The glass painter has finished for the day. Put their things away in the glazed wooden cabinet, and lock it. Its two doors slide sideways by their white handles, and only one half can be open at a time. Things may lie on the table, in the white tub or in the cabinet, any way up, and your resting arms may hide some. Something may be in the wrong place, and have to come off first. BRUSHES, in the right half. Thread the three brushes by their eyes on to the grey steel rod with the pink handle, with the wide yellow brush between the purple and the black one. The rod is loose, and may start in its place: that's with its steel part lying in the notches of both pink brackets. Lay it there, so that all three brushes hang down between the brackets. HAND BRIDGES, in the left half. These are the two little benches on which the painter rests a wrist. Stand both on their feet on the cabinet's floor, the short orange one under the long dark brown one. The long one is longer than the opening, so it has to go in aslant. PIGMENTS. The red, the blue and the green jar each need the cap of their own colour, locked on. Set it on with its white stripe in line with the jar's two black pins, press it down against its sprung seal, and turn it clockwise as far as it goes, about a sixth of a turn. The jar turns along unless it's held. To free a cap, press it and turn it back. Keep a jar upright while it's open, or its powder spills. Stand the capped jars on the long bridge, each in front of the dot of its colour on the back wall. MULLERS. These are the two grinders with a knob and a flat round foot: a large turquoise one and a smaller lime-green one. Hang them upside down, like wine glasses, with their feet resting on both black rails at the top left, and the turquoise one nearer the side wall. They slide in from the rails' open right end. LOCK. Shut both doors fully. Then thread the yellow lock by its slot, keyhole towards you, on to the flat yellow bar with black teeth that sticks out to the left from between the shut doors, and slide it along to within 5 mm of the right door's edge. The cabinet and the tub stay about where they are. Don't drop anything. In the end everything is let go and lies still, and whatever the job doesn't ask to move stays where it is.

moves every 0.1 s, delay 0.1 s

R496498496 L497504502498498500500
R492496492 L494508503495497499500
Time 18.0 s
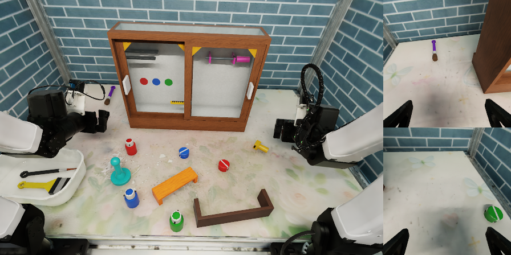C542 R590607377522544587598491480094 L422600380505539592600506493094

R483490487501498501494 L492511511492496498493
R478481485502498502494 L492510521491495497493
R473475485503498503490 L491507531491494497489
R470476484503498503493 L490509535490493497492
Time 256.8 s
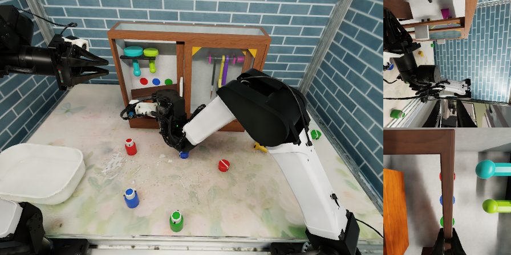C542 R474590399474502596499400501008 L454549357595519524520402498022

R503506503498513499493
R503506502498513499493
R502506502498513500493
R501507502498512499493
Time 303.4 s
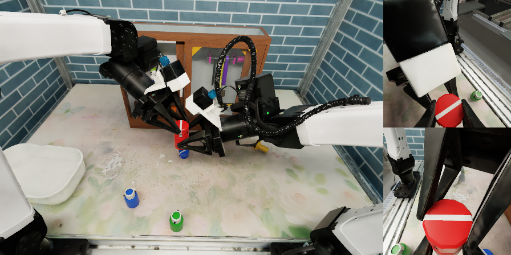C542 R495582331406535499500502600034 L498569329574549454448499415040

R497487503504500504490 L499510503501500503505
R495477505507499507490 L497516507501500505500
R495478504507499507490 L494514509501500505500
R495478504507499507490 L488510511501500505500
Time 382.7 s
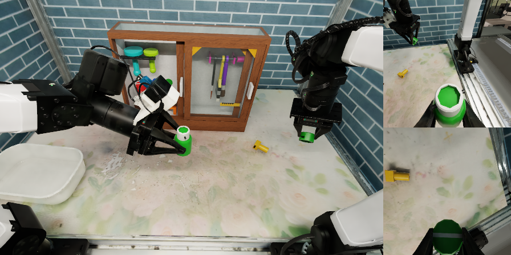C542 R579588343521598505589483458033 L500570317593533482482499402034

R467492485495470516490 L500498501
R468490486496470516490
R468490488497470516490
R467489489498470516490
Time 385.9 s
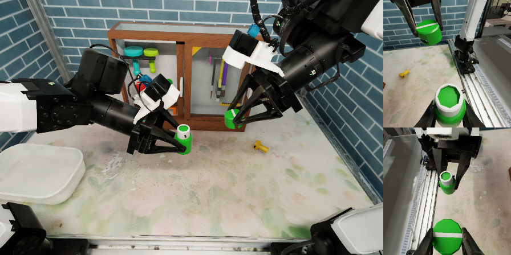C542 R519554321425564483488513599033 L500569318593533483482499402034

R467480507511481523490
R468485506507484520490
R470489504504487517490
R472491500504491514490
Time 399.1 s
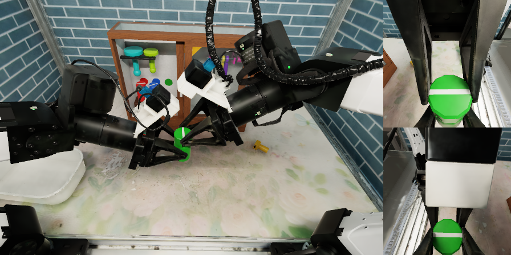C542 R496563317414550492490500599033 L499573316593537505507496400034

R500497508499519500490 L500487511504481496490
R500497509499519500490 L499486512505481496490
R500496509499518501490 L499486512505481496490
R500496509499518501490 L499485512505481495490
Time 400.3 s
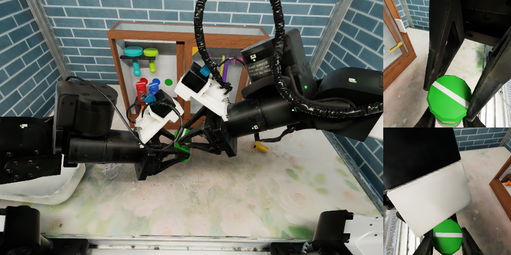C542 R496564318416553516519500598033 L499574318586540531535497406034

R500485502 L501483505505500494490
R500482502 L501483504505501494490
R500484500500498502490 L500486503505501495490
R500484499500497501490 L500489502504501497490
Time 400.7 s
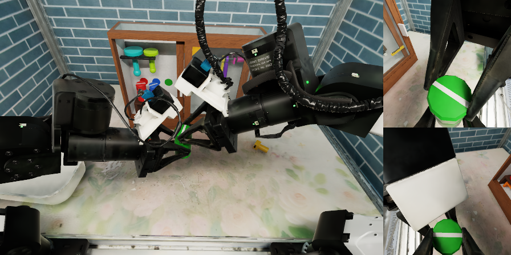C542 R496562319416552516519500598033 L499572318587536532535498406034

R500485499 L500494501503501498490
R501488499 L500497500
R501489499
R501490498
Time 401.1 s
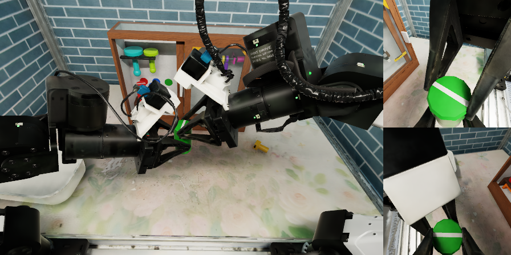C542 R496559319416552516519501598033 L499569319589533532535499406034

R501491499 L500503500
R500491499 L500503500
R500491499 L500503500
R500491500 L500503500
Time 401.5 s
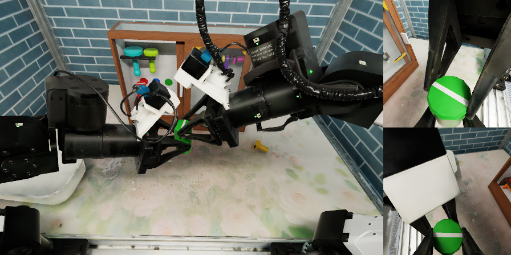C542 R496559319416552515518501598033 L500569319589532532534500406034

R500491500 L500503501
R500492499 L499503500
R500493499 L499504500
R499494499 L499505500
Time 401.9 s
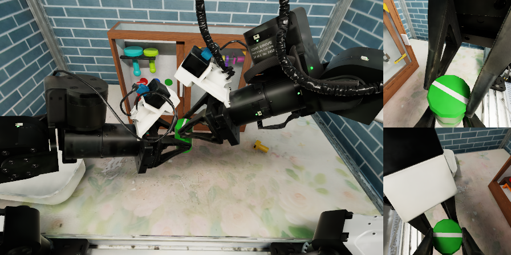C542 R497558319416553515518501598033 L500568319589531532534500406034

R499494500 L499505500
R499495500 L499505500
R499496500 L499505500
R499496500 L499506500498499502490
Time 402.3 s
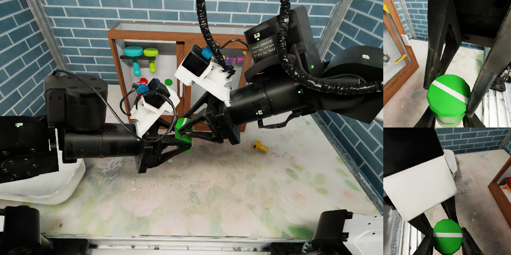C542 R497558319416553514518501598033 L500568319589531532534500406034

R499496500 L498506501498499502490
R499496500 L498505501498499502490
R499496500 L498505501
R499496500 L499505500
R499496500 L499505500
R499497500 L499505500
R499497500 L499505500
R499497500 L499505500
R499497500 L499505500
R499497500 L499504500
R499497500 L499504500
R499497500 L499504500
R499497500 L499504500
R499497500 L499504500
R499497500 L499504500
R499497500 L499504500
R499498500 L499504500
R500499500 L499504500
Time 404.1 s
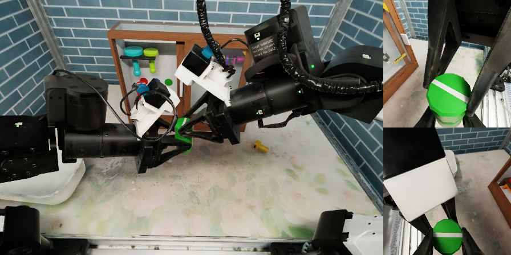C542 R497558319416553514517501598033 L500568319589532532534499406034

R499500500 L499504500
R499501500 L499504500
R500502500 L499504500
R500503500 L500504500
R499504500501500501514 L499504500
R499505500 L499504500
R500505500501500501511 L500504500
R500506500 L503495500502501498490
R502505500500500501504 L505489501503501496490
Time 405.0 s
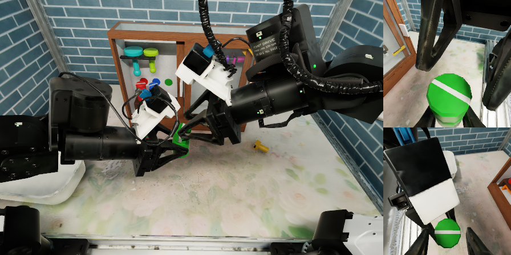C542 R497557319416552515518500598046 L498572319587538532535498406034

R504505499500500500505 L505489501503501495490
R510503498 L505488501503501495490
R516503497 L504489500503501496490
R525507498499499500500 L502493503503499497490
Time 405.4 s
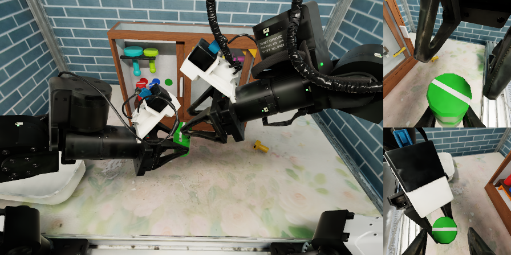C542 R499556320416551518520499598050 L499571319588536532535499406034

R530511498498499500500 L500498506502497498490
R533521500498498500500 L496503512502494498490
R533530501497498499500 L494508517501491499490
R525530499496496499500 L493508517501490500490
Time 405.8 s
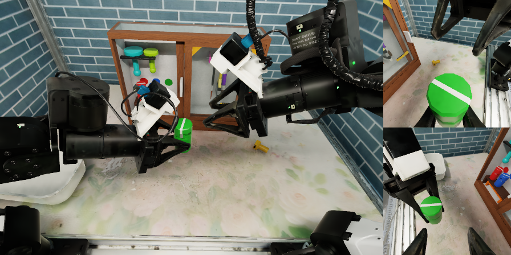C542 R510555324416548525527497596050 L499570320588533535537500407034

R522532500496495499500 L492508520501488499490
R521533501497495501500 L490508523501486498490
R524538504497496501500 L489510527500484498490
R515530498497494502500 L491507521500488499490
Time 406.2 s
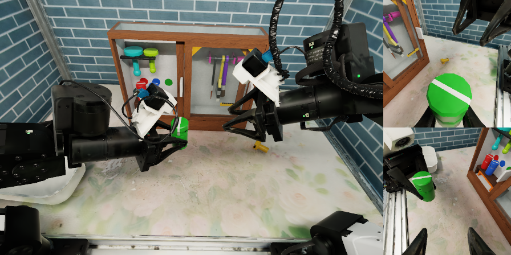C542 R520563329418549529532497595050 L497573326584532544547501412034

R514527499498494502500 L491505522500487498490
R515529501498495503500 L489506525501485497490
R522537505497497503500 L487511529501482498490
R515532501496496503500 L488509524500485498490
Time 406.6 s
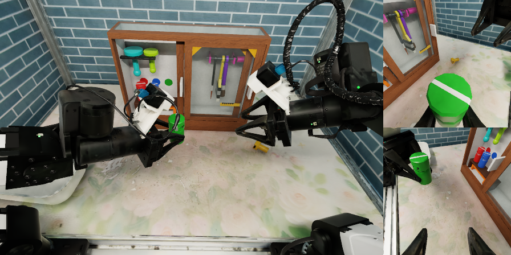C542 R529569333419548533535495594050 L495576332578532554557502418034

R514530501497495504500 L488506525501485497490
R515531502497495505500 L487505527502484497490
R521535504497497505500 L486509530502482497490
R513529500497495505500 L488507524501485498490
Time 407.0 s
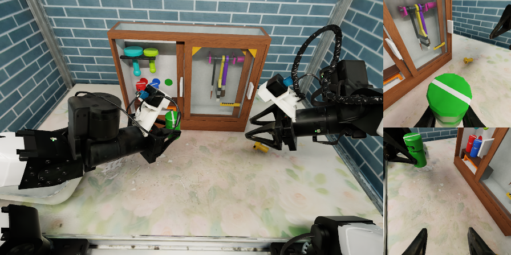C542 R537577338420549535539497592050 L492580339570531565568502426034

R512528499498495505496 L487505525502484497490
R514528500499496506500 L486504527502483496490
R520533503498498507500 L485508530502481496490
R512528499497497507500 L486507523501485497490
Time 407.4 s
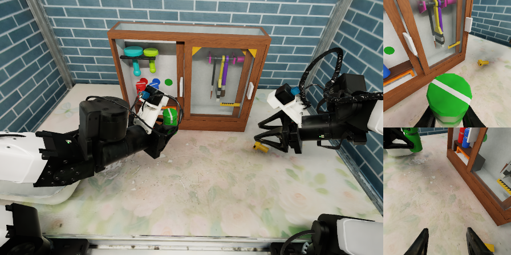C542 R546585343421549538541496591046 L490583347560530574577503437034

R511526499499497507500 L486505523502484497490
R513525501500497508500 L485504525502483496490
R519530505499499508500 L484508530502481497490
R511524501499498508500 L486505524502484497490
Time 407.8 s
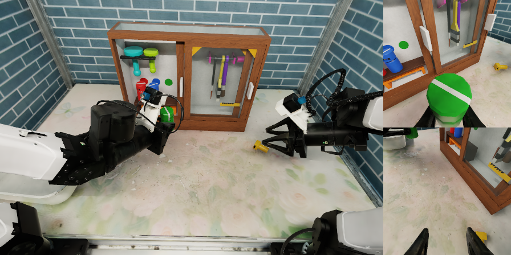C542 R554593347422548540544497590046 L487587354549529582586503448034

R510519503501498507500 L487500525503484496490
R513517507503499508500 L488496527504484495490
R519522511501501509500 L487499532504482495490
R512517507501501508500 L489497526503485496490
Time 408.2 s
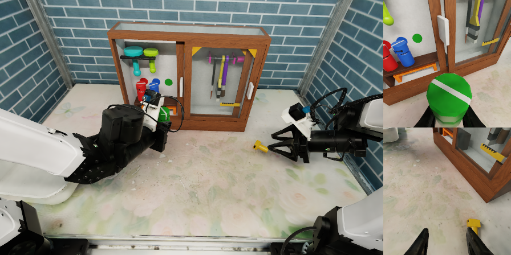C542 R562602351422547541546498589046 L483592361537529588592503461034

R511516507501500508500 L490496526503485496490
R511514508502501508500 L490495527504485496490
R514518509500501509500 L490498529503485496490
R505513502500501509500 L491500521502489497490
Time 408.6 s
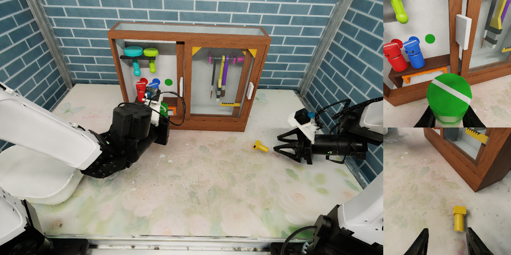C542 R570609356423546545549496587046 L481593368525526593596503473034

R502509501500500509500 L492498519502491497490
R500506500500500509500 L494496518502492497490
R501508500499501509500 L495497519502492498490
R499508498498501510500 L495499517501493498490
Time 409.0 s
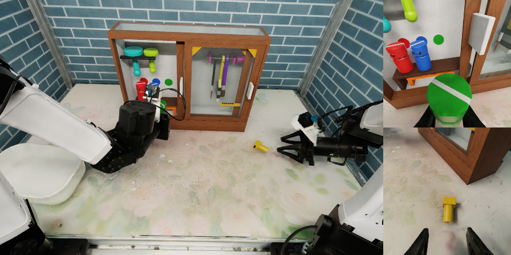C542 R575613359424545547550494586046 L479594373519525595598501480034

R495505496498500510500 L496499512501494499490
R494503496498500510500 L496499511500495499490
R494502496497500510500 L497498511500496499490
R494503495497500510500 L498498513500496499490
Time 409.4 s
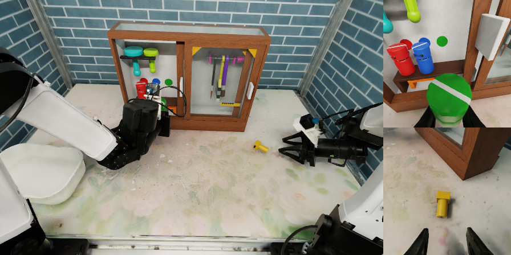C542 R577615361425545548551494586046 L479595377516524596599501484034

R494503495497500510500 L498500512500496499490
R491502492496500510500 L499502510500497500490
R489500491496500510500 L498501509
R488499491496500510500 L498499508
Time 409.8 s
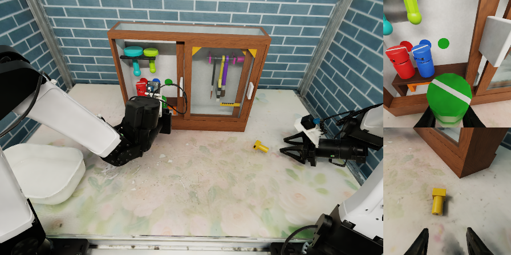C542 R579616362425545549551493586046 L479595379514524596599501485034

R488499491496500510500 L499498507
R488499491496500510500 L500498505
R488499491496500510500 L500499504
R488500491496500509500 L499499503
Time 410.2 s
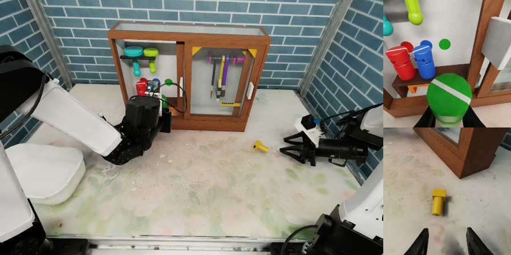C542 R578616362424544549551493586046 L479595380513523596599500486034

R490501491496500508500 L499499504
R492501492496500505500 L499500503
R495501495498500503500 L499502502
R497501498 L498503500
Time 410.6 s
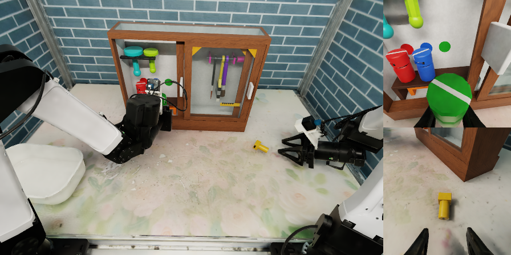C542 R576616360422540548552499586046 L479594381513522597599500486034

L498503500
L499503499
L499502499
hold
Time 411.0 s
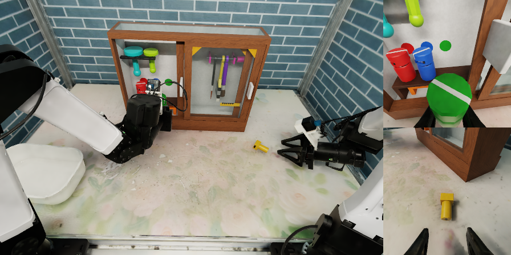C542 R576616359421539548552500586046 L479594381512523597599500487034

hold
hold
hold
hold
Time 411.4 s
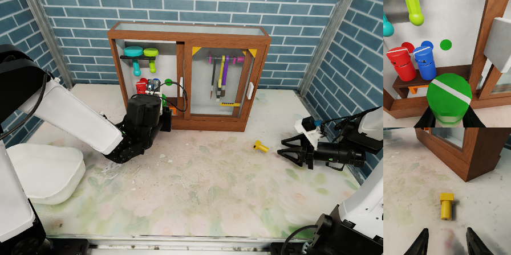C542 R576616359421539548552500585046 L478595381512524596599501487034

R500501501 L501499503
R498502501 L502498506501500499490
R494504502500501500500 L503498514
R491506504500502500500 L503499520501500498490
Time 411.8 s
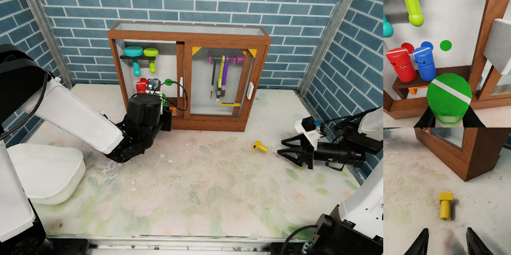C542 R576617360422539548552500585046 L479594382512523597599501488034

R487508507500503500500 L505499526502500498490
R487508513502503499500 L507499529502501497490
R487507517503503499500 L508501528501502498490
R489505520505504498500 L507502526500503499490
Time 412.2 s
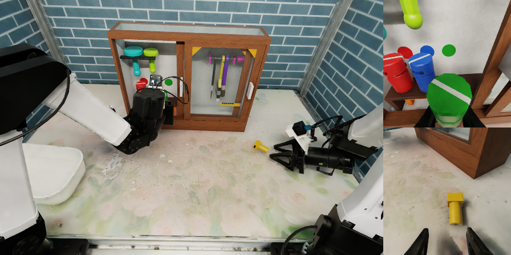C542 R570621359421539548553505584046 L479595390509523597600499491034

R492504520505504498500 L507501523500503500490
R495504518504503498500 L507502521500503501490
R500502517504502497500 L507503514499503501490
R502503513503502497500 L506503511499504501490
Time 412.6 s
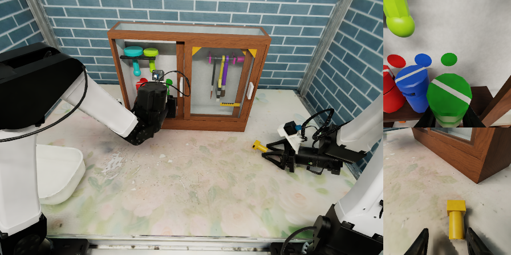C542 R565623362422538549555505584046 L480595398509522597600498492034

R502504509502502497500 L505502510499503501490
R501504507502501497500 L505502511500503501490
R501504506501501497500 L505501511501503501490
R502504505501501497500 L505501510501503501490
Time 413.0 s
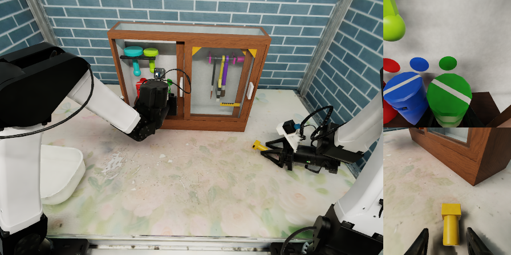C542 R565623364422537551556503583046 L481596401509522597600497491034

R502504504501501497500 L504500507501503501490
R502504504501501497500 L504499505502503500490
R502504503501501497500 L504499503502503500490
R502504503501500497500 L504500502502502500490
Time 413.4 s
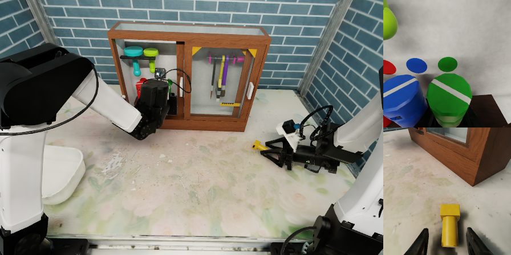C542 R565623364422537551556503583046 L481597403510523597600497491034

R502503502 L504500501502502500490
R502502502 L504500502
R501500502 L504500502
R501499502501500498460 L504500501
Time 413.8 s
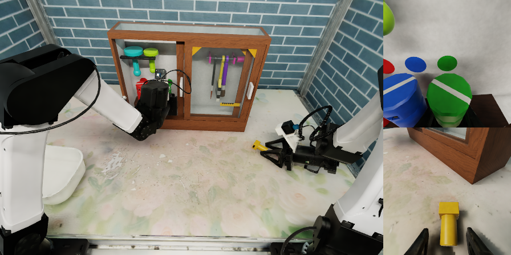C542 R566624364423538551556503583046 L481597403510522597600497491034

R501499502501500499460 L504500501
R501498502501500499474 L504500501
R501498502501500500482 L503500501
R501498502501500500482 L503500500
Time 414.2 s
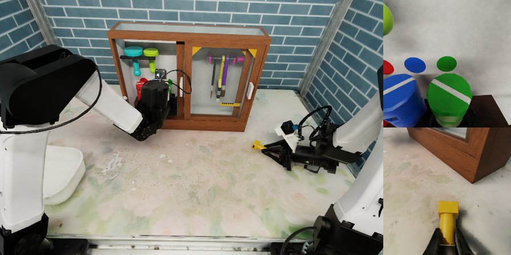C542 R566625364423539551556502583019 L481597403510522597599497490034

R501498502501500500482 L502500500
R501498501
hold
hold
